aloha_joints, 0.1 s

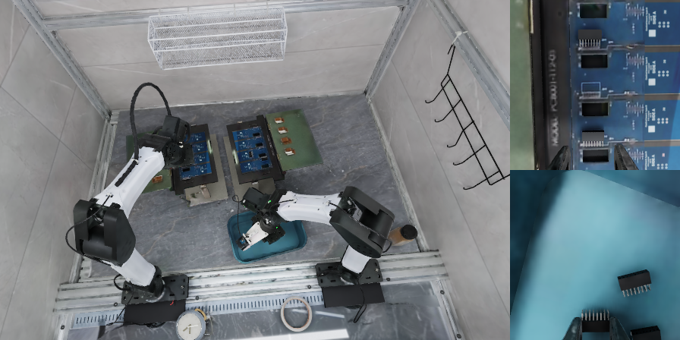R joints 55 98 52 -39 -13 -66, 137 -45 22, -14 20 -97, 85 52 -1, 19. L joints -19 97 80 -51 -9 -24, 385 207 155, 40 4 -92, 13 -99 2, 33. Camera -112 -12 973, 47 -2 -88, -8 -100 -1
[-0.324, 1.701, 1.402, -0.898, -0.164, -0.424, 0.36, 0.956, 1.707, 0.908, -0.678, -0.230, -1.157, 0.21]

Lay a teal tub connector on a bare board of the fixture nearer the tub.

[-0.324, 1.701, 1.402, -0.898, -0.164, -0.424, 0.36, 0.921, 1.601, 1.002, -0.877, -0.189, -0.938, 0.14]
